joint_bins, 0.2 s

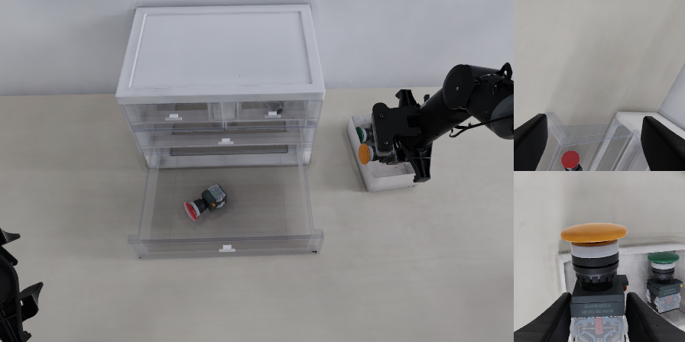R joints -3 114 -86 12 52 -96, 445 -229 118, 26 18 -95, 96 4 27, 36. L joints 20 46 -29 -14 42 -81, 208 348 190, 60 9 -79, 72 36 59, 66. Camera 12 32 697, 56 -1 -83, -2 -100 0

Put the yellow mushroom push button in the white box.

123 130 128 129 124 120 81 128 128 128 128 128 128 173
